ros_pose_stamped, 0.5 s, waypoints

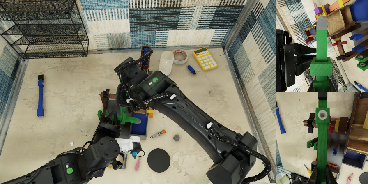R 328 -4 212, 28 38 -88, -8 -90 -42, 14. L 259 33 238, 92 -21 -34, -23 43 -87, 20. Camera 19 -46 827, 49 -2 -87, -5 -100 -1
right_pose: {position: {x: 0.3276, y: -0.0036, z: 0.2120}, orientation: {x: -0.967, y: 0.069, z: -0.129, w: 0.208}}
right_gripper: {position: 0.0137}
left_pose: {position: {x: 0.2587, y: 0.0330, z: 0.2379}, orientation: {x: -0.382, y: 0.725, z: -0.372, w: 0.436}}
left_gripper: {position: 0.0204}

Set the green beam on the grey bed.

right_pose: {position: {x: 0.3276, y: -0.0037, z: 0.2119}, orientation: {x: -0.967, y: 0.069, z: -0.130, w: 0.208}}
right_gripper: {position: 0.0000}
left_pose: {position: {x: 0.2566, y: 0.0166, z: 0.2309}, orientation: {x: -0.379, y: 0.726, z: -0.374, w: 0.435}}
left_gripper: {position: 0.0000}
